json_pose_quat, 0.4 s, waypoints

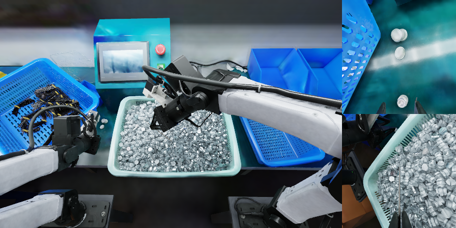R 228 60 209, -3 66 -75, 66 -55 -51, 3. L 261 319 49, 59 8 -80, -19 -95 -23, 29. Camera -23 1 663, 54 1 -84, 1 -100 -1
{"right": {"position": [0.228, 0.060, 0.209], "rotation": [0.335, -0.873, -0.337, -0.110], "gripper": 0.003}, "left": {"position": [0.261, 0.319, 0.049], "rotation": [0.083, -0.940, 0.128, -0.305], "gripper": 0.029}}

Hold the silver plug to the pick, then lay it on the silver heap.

{"right": {"position": [0.225, 0.045, 0.211], "rotation": [0.296, -0.846, -0.433, -0.102], "gripper": 0.000}, "left": {"position": [0.255, 0.326, 0.042], "rotation": [0.097, -0.943, 0.120, -0.294], "gripper": 0.030}}
